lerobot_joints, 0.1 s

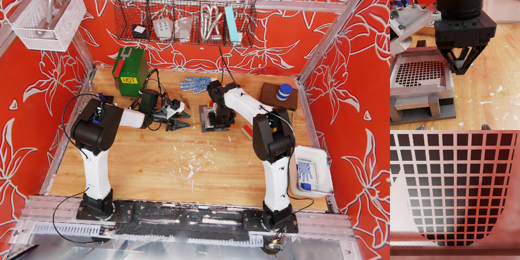R joints 27 125 100 -65 0 18, 368 -112 48, -1 0 -100, 17 -99 0, 22. L joints -18 118 60 21 66 35, 372 28 91, 4 -97 -26, -100 -4 -1, 43. Camera -118 -13 857, 50 1 -86, 6 -100 2
{"right_j1.pos": 27.0, "right_j2.pos": 125.3, "right_j3.pos": 99.7, "right_j4.pos": -65.3, "right_j5.pos": -0.1, "right_j6.pos": 17.8, "right_grip.pos": 24, "left_j1.pos": -17.8, "left_j2.pos": 118.0, "left_j3.pos": 59.6, "left_j4.pos": 21.2, "left_j5.pos": 65.8, "left_j6.pos": 35.2, "left_grip.pos": 47}

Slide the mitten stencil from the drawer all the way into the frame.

{"right_j1.pos": 27.2, "right_j2.pos": 125.1, "right_j3.pos": 99.4, "right_j4.pos": -64.1, "right_j5.pos": 0.3, "right_j6.pos": 18.3, "right_grip.pos": 22, "left_j1.pos": -17.8, "left_j2.pos": 118.0, "left_j3.pos": 59.6, "left_j4.pos": 21.2, "left_j5.pos": 65.8, "left_j6.pos": 35.2, "left_grip.pos": 48}
